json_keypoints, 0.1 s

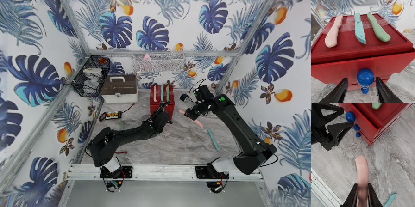R 274 -136 270, 33 34 -88, 73 -69 0, 17. L 350 16 192, 93 -14 -35, -16 -99 -3, 49. Camera -127 56 862, 63 0 -77, 0 -100 0
{"right": {"points": [233.9, -177.4, 375.4, 260.3, -123.6, 269.8, 286.8, -148.7, 269.9]}, "left": {"points": [238.2, 32.5, 233.3, 344.1, -17.9, 190.5, 354.9, 50.3, 192.8]}}

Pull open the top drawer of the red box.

{"right": {"points": [233.5, -178.7, 379.7, 265.7, -130.0, 274.4, 280.3, -143.7, 274.4]}, "left": {"points": [240.4, 30.2, 236.1, 347.3, -20.3, 195.6, 357.7, 49.1, 197.1]}}
